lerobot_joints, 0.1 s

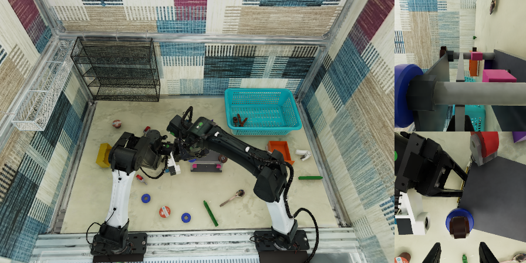R joints 53 118 115 -75 11 38, 292 30 167, 26 5 -96, 23 -97 1, 39. L joints -17 135 58 78 83 91, 346 24 81, -18 -98 0, 1 0 -100, 6. Camera -168 33 982, 57 -3 -82, -2 -100 1
{"right_j1.pos": 53.2, "right_j2.pos": 117.8, "right_j3.pos": 115.2, "right_j4.pos": -75.0, "right_j5.pos": 11.1, "right_j6.pos": 38.1, "right_grip.pos": 42, "left_j1.pos": -17.2, "left_j2.pos": 135.0, "left_j3.pos": 57.8, "left_j4.pos": 77.7, "left_j5.pos": 83.4, "left_j6.pos": 90.9, "left_grip.pos": 6}

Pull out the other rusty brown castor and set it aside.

{"right_j1.pos": 52.4, "right_j2.pos": 117.9, "right_j3.pos": 111.9, "right_j4.pos": -70.8, "right_j5.pos": 11.0, "right_j6.pos": 35.2, "right_grip.pos": 43, "left_j1.pos": -17.4, "left_j2.pos": 135.4, "left_j3.pos": 57.0, "left_j4.pos": 77.0, "left_j5.pos": 81.8, "left_j6.pos": 91.2, "left_grip.pos": 0}
